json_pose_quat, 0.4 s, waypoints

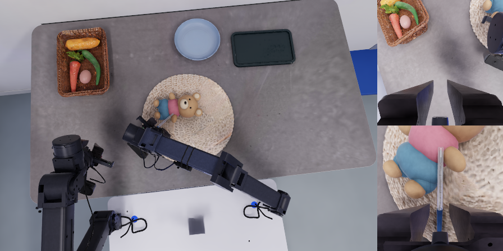R 338 104 31, 46 -10 -88, -73 -61 -32, 28. L 265 303 226, 50 5 -86, -44 -85 -30, 18. Camera 134 16 1012, 20 -3 -98, -11 -99 1
{"right": {"position": [0.338, 0.104, 0.031], "rotation": [0.064, -0.866, 0.437, -0.235], "gripper": 0.028}, "left": {"position": [0.265, 0.303, 0.226], "rotation": [0.095, -0.929, 0.260, -0.244], "gripper": 0.018}}

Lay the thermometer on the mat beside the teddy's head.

{"right": {"position": [0.338, 0.105, 0.029], "rotation": [0.067, -0.866, 0.436, -0.235], "gripper": 0.000}, "left": {"position": [0.265, 0.303, 0.225]}}
